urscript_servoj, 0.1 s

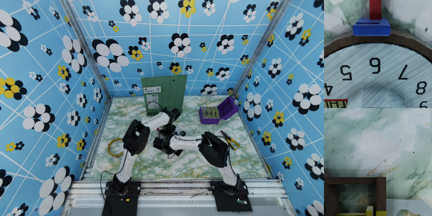R joints 63 122 83 -60 35 106, 248 -34 25, 45 -39 -80, -65 -76 0, 15. L joints -39 123 98 -62 0 -89, 322 38 41, 1 -1 -100, 76 -65 2, 45. Camera -129 66 893, 64 1 -77, 0 -100 -2
servoj([1.0990, 2.1326, 1.4468, -1.0472, 0.6166, 1.8472]) # right
rq_move(213) # right
servoj([-0.6836, 2.1517, 1.7036, -1.0896, -0.0024, -1.5581]) # left
rq_move(131) # left

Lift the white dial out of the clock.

rq_move(255) # right
servoj([-0.6834, 2.1325, 1.7683, -1.1749, 0.0036, -1.5577]) # left
rq_move(255) # left
